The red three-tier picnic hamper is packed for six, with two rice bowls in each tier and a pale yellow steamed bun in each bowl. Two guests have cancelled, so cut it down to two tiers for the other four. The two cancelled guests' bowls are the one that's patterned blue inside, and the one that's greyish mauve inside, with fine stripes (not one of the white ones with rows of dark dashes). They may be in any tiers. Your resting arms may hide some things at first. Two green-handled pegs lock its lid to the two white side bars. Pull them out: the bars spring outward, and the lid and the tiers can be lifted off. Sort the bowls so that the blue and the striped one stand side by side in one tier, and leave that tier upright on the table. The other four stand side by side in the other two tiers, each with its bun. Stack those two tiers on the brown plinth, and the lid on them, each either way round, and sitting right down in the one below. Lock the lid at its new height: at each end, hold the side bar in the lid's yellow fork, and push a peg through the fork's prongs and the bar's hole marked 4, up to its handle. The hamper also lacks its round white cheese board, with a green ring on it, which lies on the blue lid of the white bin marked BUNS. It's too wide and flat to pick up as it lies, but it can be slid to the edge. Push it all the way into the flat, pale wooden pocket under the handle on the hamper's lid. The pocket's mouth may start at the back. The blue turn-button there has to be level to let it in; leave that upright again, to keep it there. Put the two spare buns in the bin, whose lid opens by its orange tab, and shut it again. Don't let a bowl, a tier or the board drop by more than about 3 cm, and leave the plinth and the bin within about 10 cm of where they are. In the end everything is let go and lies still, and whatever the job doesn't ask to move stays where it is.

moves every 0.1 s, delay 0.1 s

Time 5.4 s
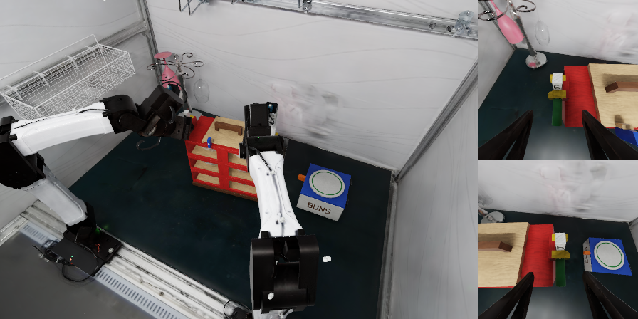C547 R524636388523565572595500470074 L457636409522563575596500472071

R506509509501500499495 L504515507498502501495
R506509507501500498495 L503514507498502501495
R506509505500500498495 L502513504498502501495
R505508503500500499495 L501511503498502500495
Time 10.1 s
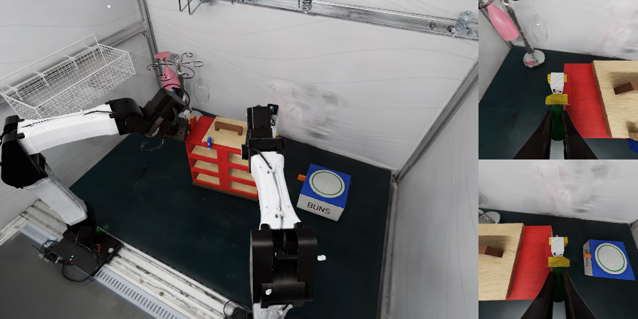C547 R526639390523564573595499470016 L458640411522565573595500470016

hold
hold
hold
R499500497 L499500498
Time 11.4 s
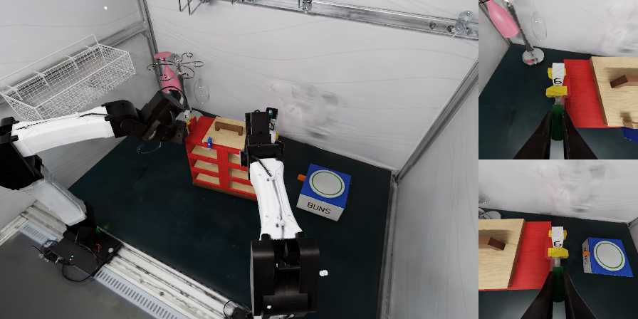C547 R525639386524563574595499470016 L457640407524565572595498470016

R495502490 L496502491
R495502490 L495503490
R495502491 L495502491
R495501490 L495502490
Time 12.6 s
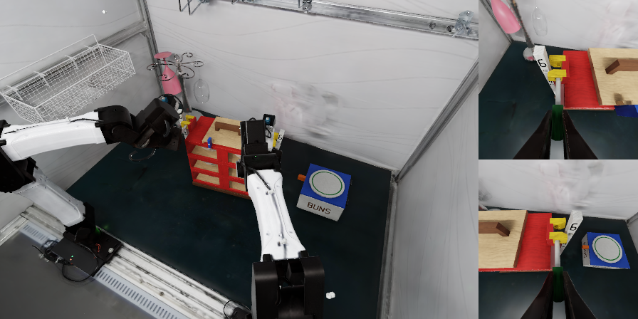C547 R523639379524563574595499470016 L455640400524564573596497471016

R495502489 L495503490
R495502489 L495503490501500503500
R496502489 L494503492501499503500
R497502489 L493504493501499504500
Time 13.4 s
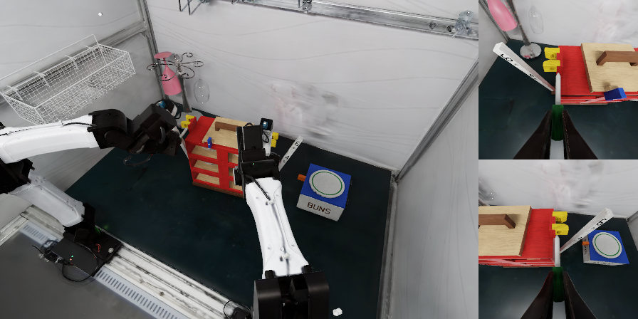C547 R521638375522562575596500471016 L455639395528564572595495468016

R500504495497501500500 L491506501502497506500
R500504495497501500500 L491506502502497506500
R500504496 L491505501502498506500
R500503497 L493505501502498505500
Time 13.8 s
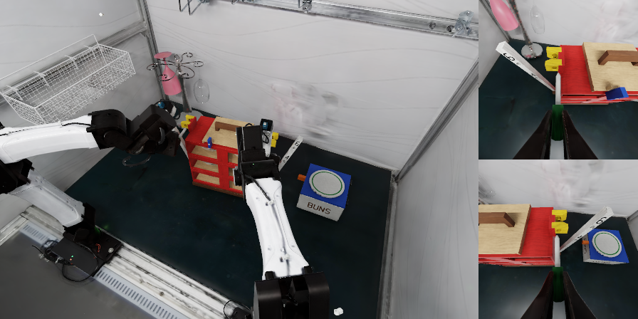C547 R521639374523564574596500471016 L454639395525564572595497470016

R500501498 L495504501501499504500
L498503501
hold
hold
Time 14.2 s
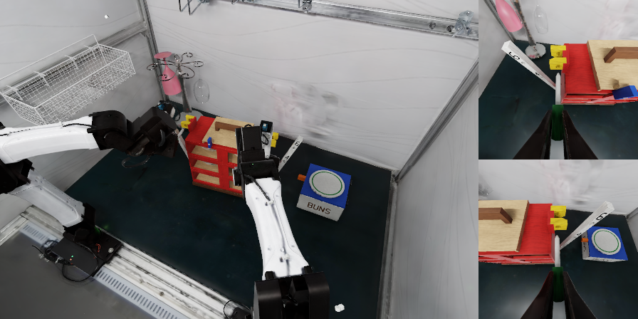C547 R521640374523565572595499470016 L453640395523564573596500470016

R500498501
R500498501
R500498501
R500498501
R500498501
R500498501
R500498501
R500498501
R500498501
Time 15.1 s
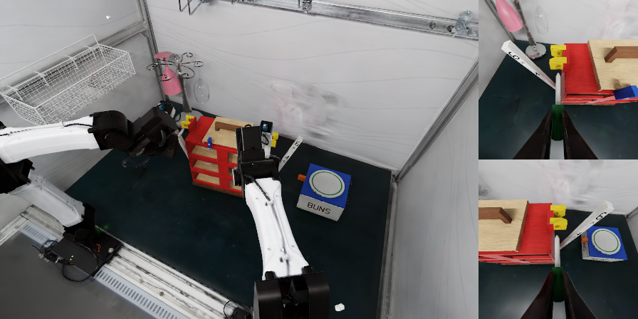C547 R521640374523565573595499470016 L453640395522564573596500471016

R500498501
R500498501
R500498501
R500498501
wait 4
R499500487 L494501487500499499500
R499501473 L488502474500498499500
R507505461 L477510470500495500500
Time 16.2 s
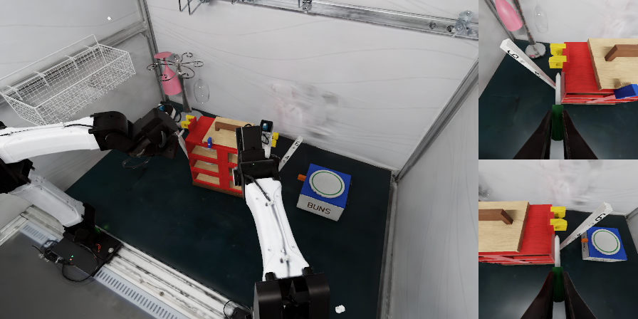C547 R521638372523563574596500471016 L453642392523565572595501469016

R515514455 L465513476501491499500
R521521458496502499500 L458517484501488499500
R525529463494500499500 L461522489502489499500
R525533467493497499500 L467526491502490498500
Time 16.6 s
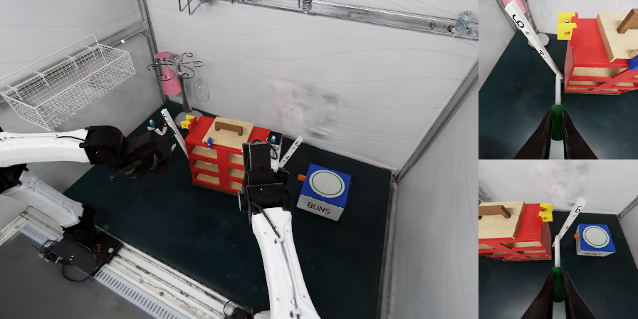C547 R527637359525560576595501468016 L444650384518566573597501475016

R525535469493494500500 L470530493502491498500
R513528479494493500500 L479518496503493497500
R510527482496491500500 L483517496503494496500
R511529482496491500500 L484518495504494495500
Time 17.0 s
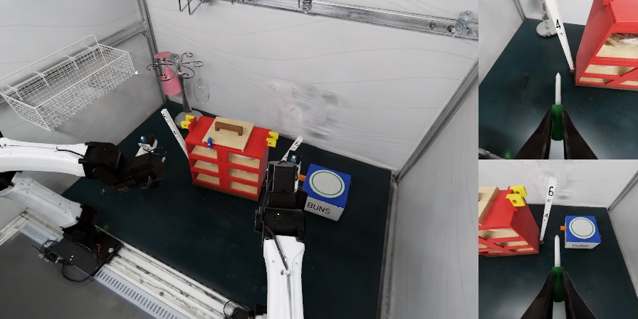C547 R536643350526562574595500468016 L437660381513567573598503480016

R519534477496492501500 L480527493503494496500
R511525484498492501500 L485518495503495497500
R508523486499491501500 L485517496503495496500
R508525486499491501500 L485519495503495495500
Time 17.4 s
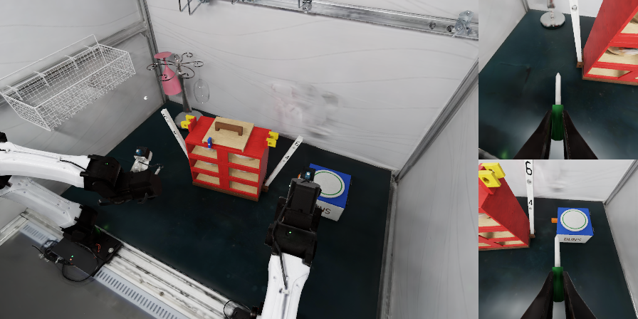C547 R544650343525564573595499468016 L432670378511567573599502484016

R516530479499494501500 L479528493503495497500
R508525485499493501500 L484519495503496497500
R506524486499493501500 L486519496503496496500
R507525484500493501500 L486521497504496495500
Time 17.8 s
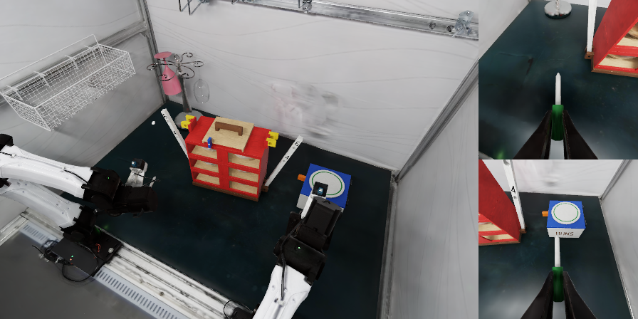C547 R552656335527564572594498466016 L426681375509567573599501486016

R514530477500496502500 L482530495503497497500
R507525484500495502500 L487519498503497498500
R503524486500494502500 L494515500503497497500
R504524484501494501500 L499514501503497496500
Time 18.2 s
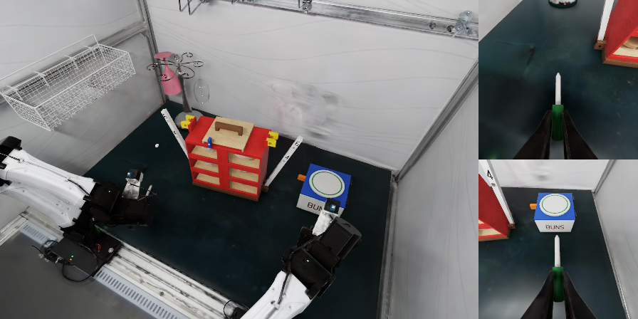C547 R557661328529564571593498464016 L422689373509567574599500488016

R511530475501498502500 L496521501503498498500
R504524483501496502500 L497513502503499499500
R502523485501495502500 L500510502503499498500
R503524484502494502500 L503508502503499497500
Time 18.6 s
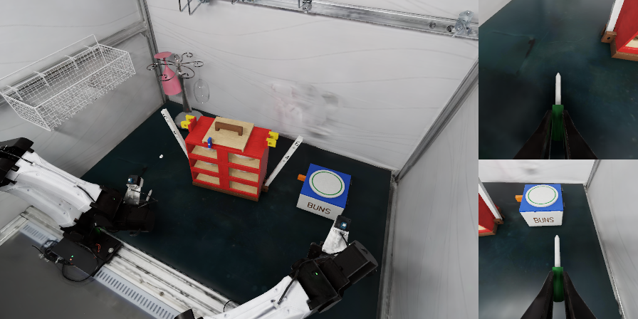C547 R563666320533564569591497459016 L421696373508567574599499489016

R509530476502498502500 L500512502504500499500
R502526485502496503500 L499507502504500500500
R500524487503495502500 L500504503503500499500
R503524485503495501500 L501503503503500499500
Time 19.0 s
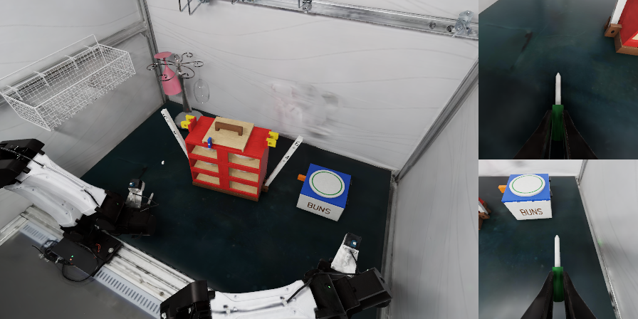C547 R569673312535566567589497455016 L421700373509567574599499489016

R508529477503498501500 L499506503503500500500
R502523487504496502500 L497504503504500501500
R499526490504494501500 L497500504504499501500
R499527489505493500500 L497499502
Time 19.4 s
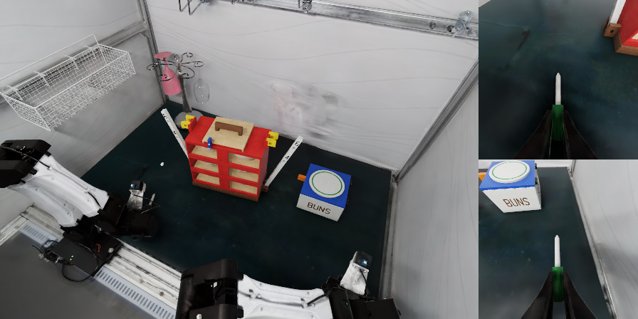C547 R574680304538566565588497452016 L422702373510566575599497490016

R502532484505495501500 L496499502
R499534490505495501500 L496499501
R494532499505493500500 L496499501
R493525503505493498500 L496499501
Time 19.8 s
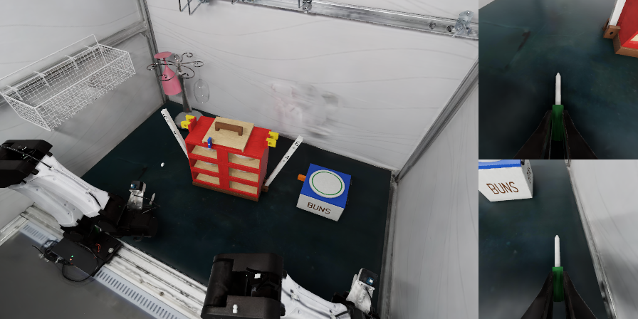C547 R577691297537567564588498452016 L422702373509565575599497490016

R492516505505495499500 L496499501
R491514506506496500500 L496499501
R489514508506497501500 L497499501
R487517509507497503500 L498499500
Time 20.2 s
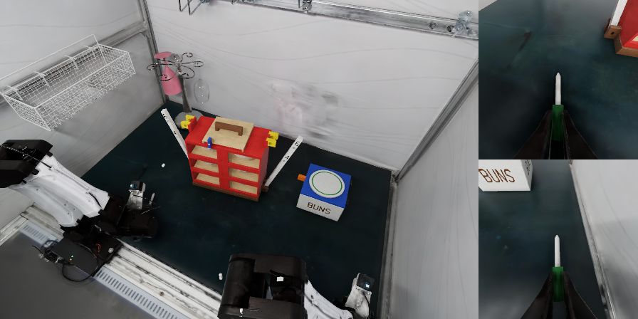C547 R579694296538566565589494454016 L421702374508565576600498490016

R486516509506497504500
R486511509506498503500
R486510509506498503500
R485512509506498504500
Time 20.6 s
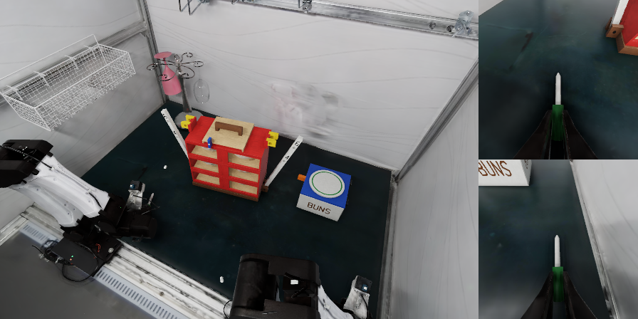C547 R579697296539566565589493454016 L420702373508565576600500490016

R485513509507498505500 L502499500
R484513509507498506500 L502499500
R484510509507498505500 L502499500
R484506509507498505500 L502499500
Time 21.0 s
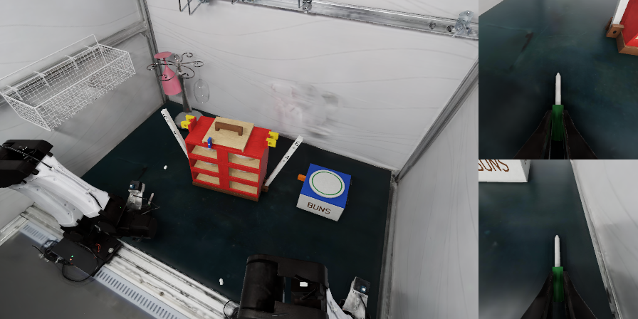C547 R579700296539566565589493454016 L420702373508565576600500490016

R484505509507498505500 L502499500
R483505509507498506500
R482505509507498506500
R484505508506498506500
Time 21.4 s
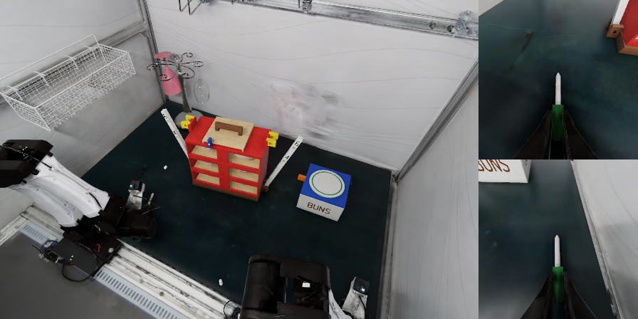C547 R578700297538565566589495454016 L420702373508565576600500490016

R489503506504498504500
R493501504502499503500 L502499500
R496501502
R497501501
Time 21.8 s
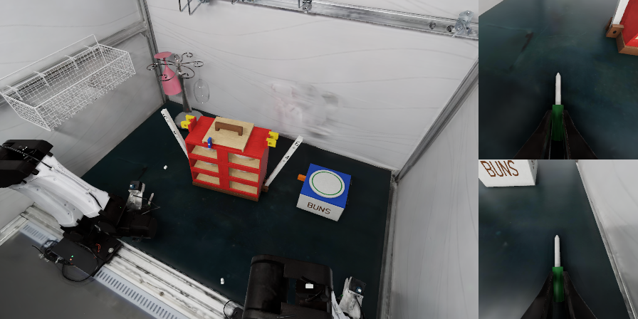C547 R576701298535563569590499456016 L421702373508565576600500490016

hold
hold
hold
R500500499500500500522 L501500500500500499523
R500500499500500500522 L500500500500501499523
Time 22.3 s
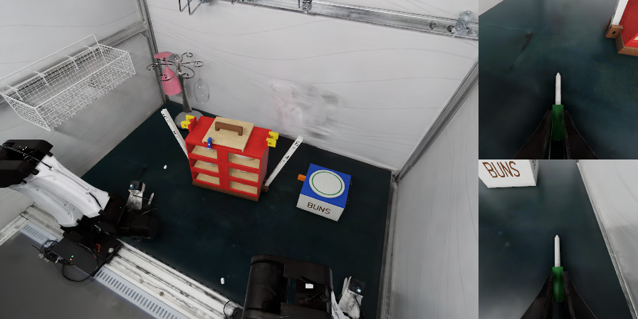C547 R575701298534563569590500456031 L421701374508564576600499490032

R501500499499500500513 L500500500499500500513
hold
hold
R502499499
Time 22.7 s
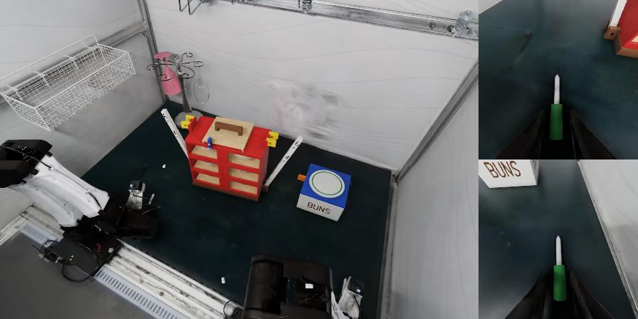C547 R575701298534563570590501456037 L421701374509564576599498490038

R502499499
R502500499
R502500499
R502500499
R502500499
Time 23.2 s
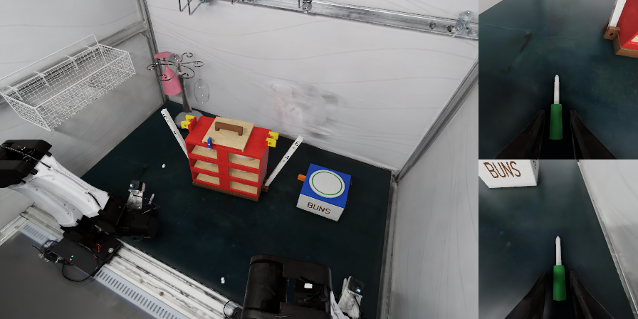C547 R575701298534563569590500456037 L421701374509564576599499490038

R502500499
R500490497 L498488497
R499479495 L497475495
R498470494 L499462493499502501500
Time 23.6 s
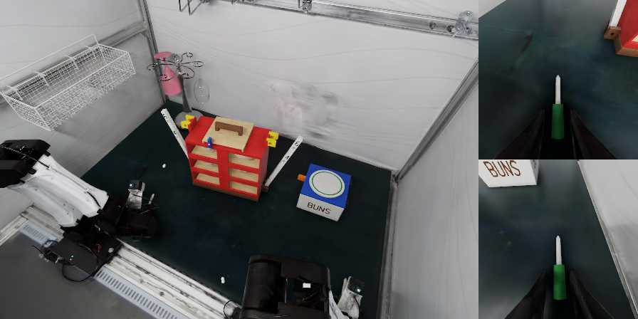C547 R575699298535564569590499456037 L421698373509565576599498490038

R496468494 L499457493499503503500
R492478497502500504500 L499459496497508507500
R489486500503499505500 L501460500496512509500
R490492502503499505500 L503465501495514510500
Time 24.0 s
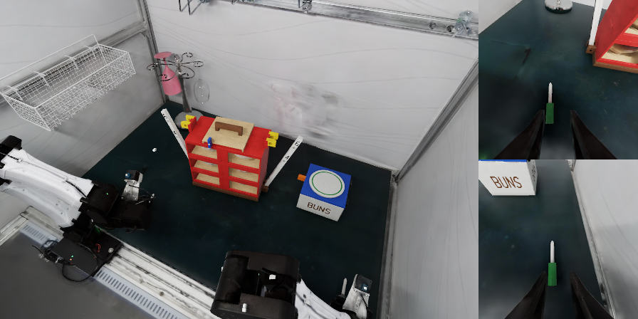C547 R575690295536564567589497455037 L425681372517566573598495482038

R493493502503499503500 L510467502495516511500
R497493502503499501500 L516469502495518511500
R500494502 L522469502495520510500
R501495502 L527468502496520507500
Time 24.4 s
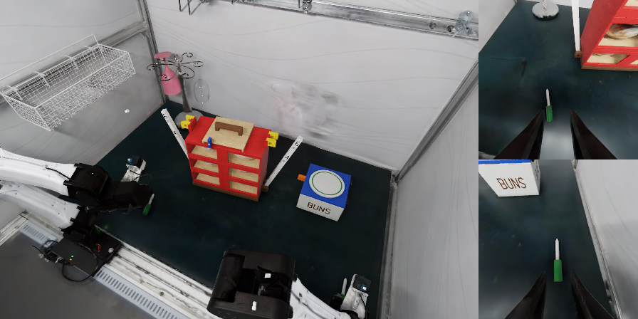C547 R574690295535565568589499455037 L428671373520570568595501470038

R501494502 L530468503496521506500
R501494502 L533468503496521505500
R501495502 L527479502497517504500
R501497502 L529479502497517503500
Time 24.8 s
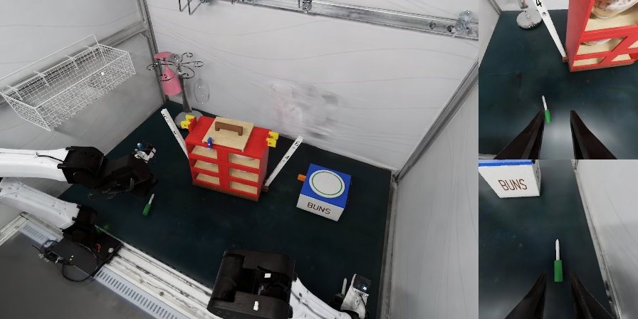C547 R574689295535564569590499455037 L436660375527574562589505455038

L532477504497518502500
L538469508497518500500
L532476505498515498500
L532477505498517498500
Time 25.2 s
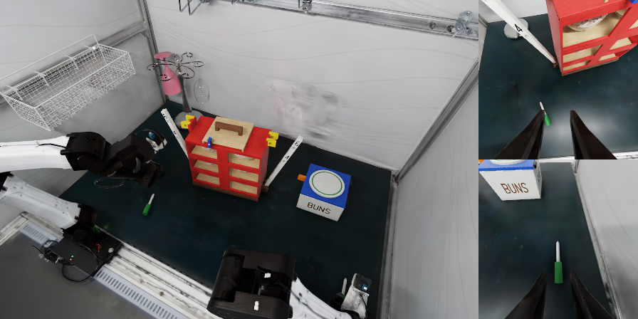C547 R574688296535563570590500456037 L443653378533576556582507443038

L534476507498518498500
L540469511498519497500
L543467512498522496500
L543469512498523496500
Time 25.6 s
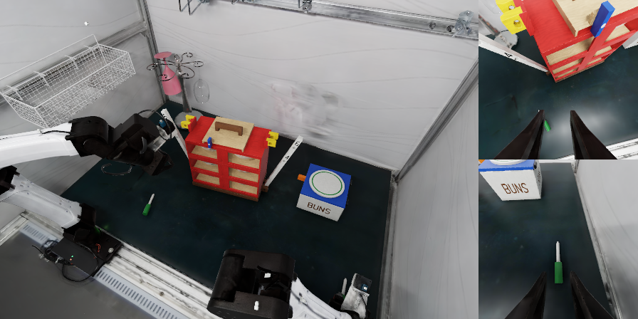C547 R574688296535563570590500456037 L451645381541578549572506431038

L539473511498523497500
L540474511498524496500
L540474512498525495500
L537477510498522494500
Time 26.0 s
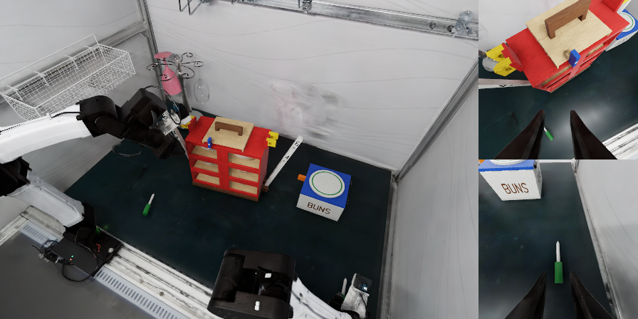C547 R574688296534563570590500456037 L462636388550578537556503417038

L538477512499523493500
L540478513499525491500
L535481512499522492500
L536482514500523490500
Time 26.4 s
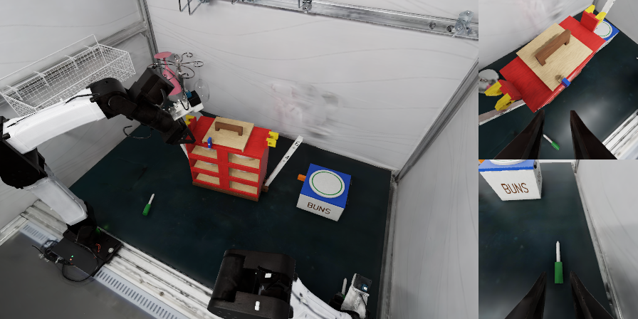C547 R574688296534563570590500456037 L469631393558576528542500409038

L538481515500525488500
L532483512500521489500
L533485515500522487500
L534486514500524486500
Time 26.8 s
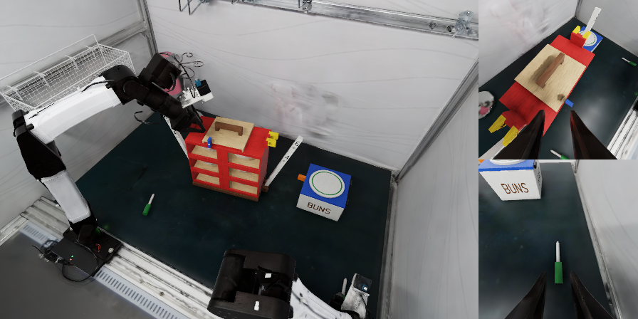C547 R574688296535563570590500456037 L476628399567573516525498403038

L529487512500520487500
L528490513501521486500
L527492509501522486500
L525490510502520486500
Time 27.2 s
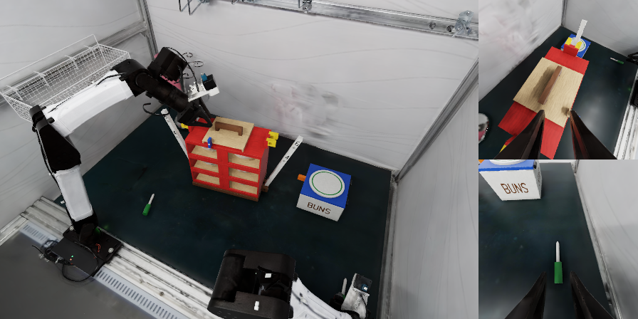C547 R574688296535563570590499456037 L482626404574567504508496400038

L523494509501520486500
L521497506501520487500
L520496505501519487500
L517497503500515489500
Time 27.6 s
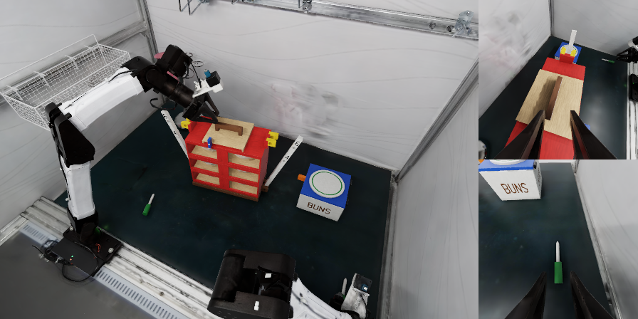C547 R574688296535563570590499456037 L486626408579561493493497400038

L514498501500514489500
L513498501499514489500
L514499502499514489500
L514500504499513489500
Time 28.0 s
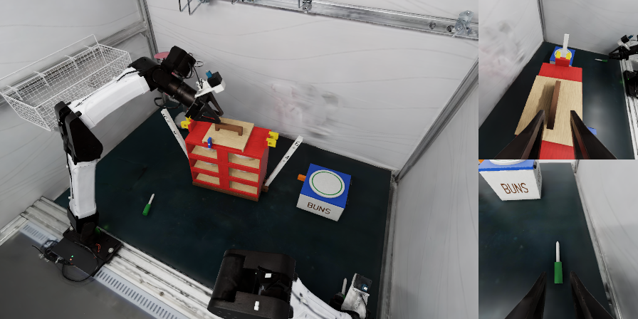C547 R574688296535563570590499456037 L489627409581556484483498402038

L512501502499512490500
L511500501499512491500
L509497501499509492500
L508497500499507493500
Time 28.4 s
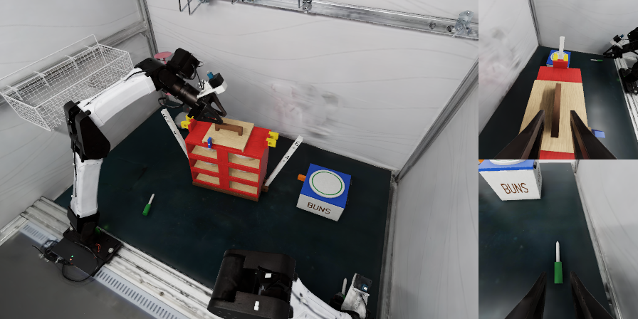C547 R574688296535563570590499456037 L490628409582553478474499403038

L506498500498505494500
L506498500498504494500
L506498501498503495500
L506499502498503495500
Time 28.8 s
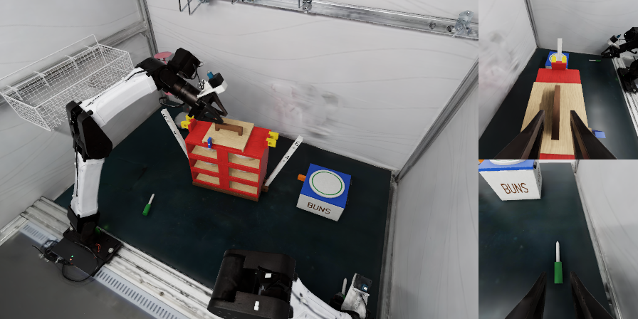C547 R574688296535563570590499456037 L490628409582552476473499404038

L505500502499503496500
L505500503499502497500
L503499502
L502497501
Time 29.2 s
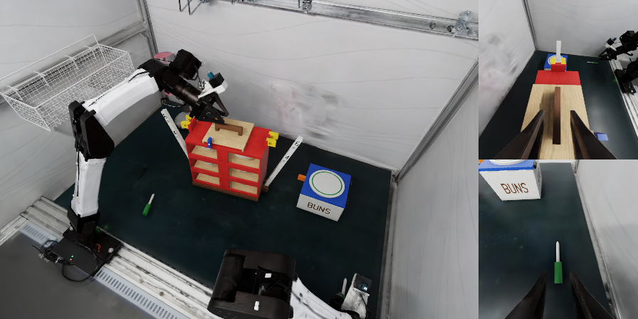C547 R574688296535563570590499456037 L492629409583549473470497405038

L500495500
L500496500
L499497500
hold
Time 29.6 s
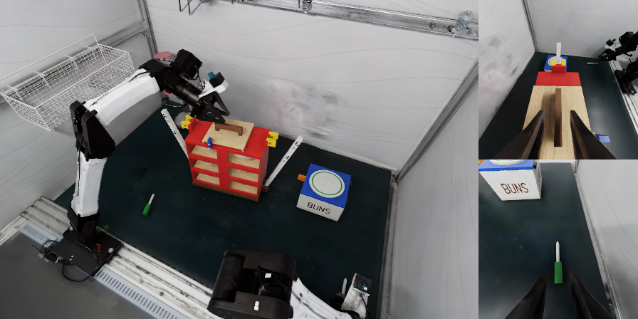C547 R574688296535563570590499456037 L492628409583548473470498405038

hold
hold
L502505498
L504510496
L506515495
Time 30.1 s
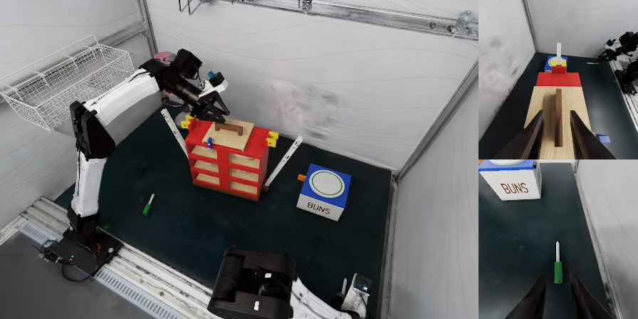C547 R574688296535563570590499456037 L493629410583548473470499405038

L506515494
L506509494502499498500
L507505492504499498500
L506502491504500498500
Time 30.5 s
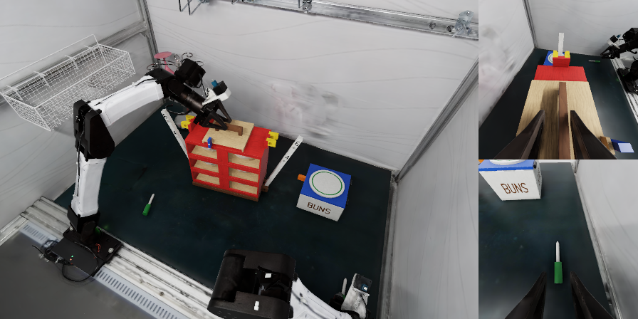C547 R574688296535563570590499456037 L494638410583549472470496405038

L506499492504499498500
L503498494503499499500
L501496495503499499500
L500494495503499500500
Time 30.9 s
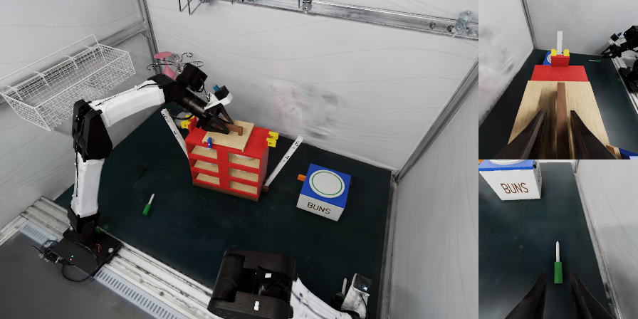C547 R574688296535563569590499456037 L495639409584547473470498405038

L500495494
L499495494502499501462
L499495494502499501462
L499496495502499500484
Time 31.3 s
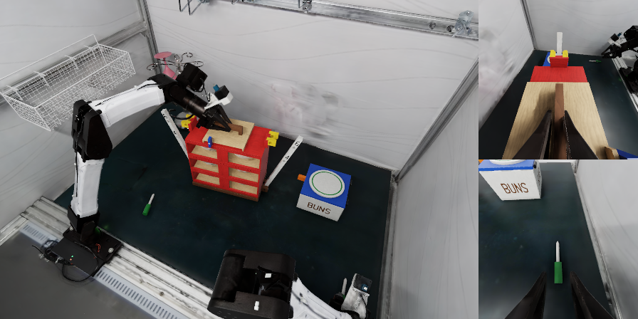C547 R574688296535563569590499456037 L495638409583548473470499405012

L500497498501499500489
L499497498500499500489
L500497499500499500489
L499488499
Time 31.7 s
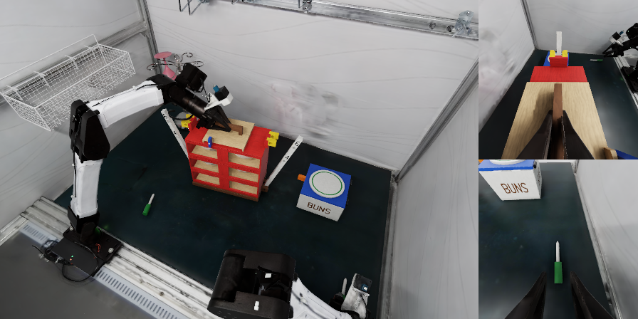C547 R574688296535563569590499456037 L495638408584549474471500404012

L499479499500500498490
L499471499501500497490
L501465499502501495490
L501469500502501495490
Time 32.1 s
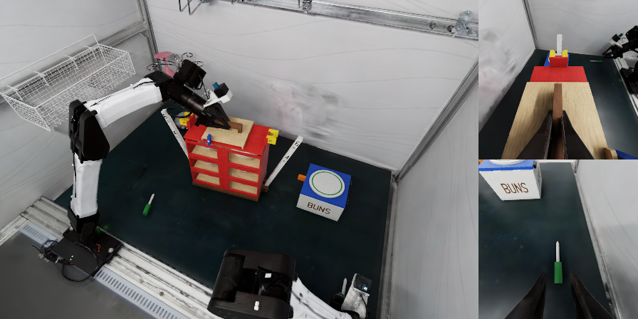C547 R574688296535563569590499456037 L495632408584548476472501404012

L502476500501501496490
L502487500
L502493500
L503496501
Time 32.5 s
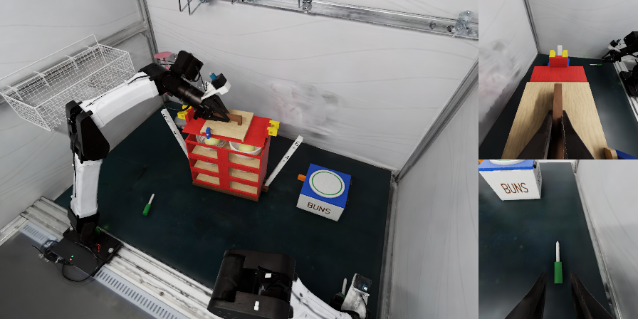C547 R574688296535563569590499456037 L494628408585548476473501404012

L503496501501502498490
L504496502501502498490
L504495502501502497490
L505498502501502497490
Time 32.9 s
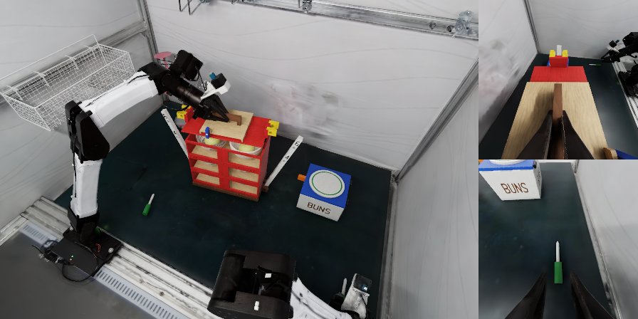C547 R574688296535563569590499456037 L494626407585547477473502404012

L504504502
L504505502
L503504501
L502501500
